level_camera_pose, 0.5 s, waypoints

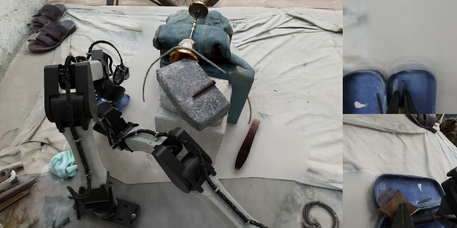R -278 747 527, -56 42 72, 55 -45 70, 0. L -221 759 601, 14 95 27, 88 0 -47, 9. Camera 782, 0 82 57, 100 1 0
R431687382444542572555455570000 L445690400514595527588500453009

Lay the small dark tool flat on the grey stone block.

R431686381445544571554455571000 L450661403520593530586499448000
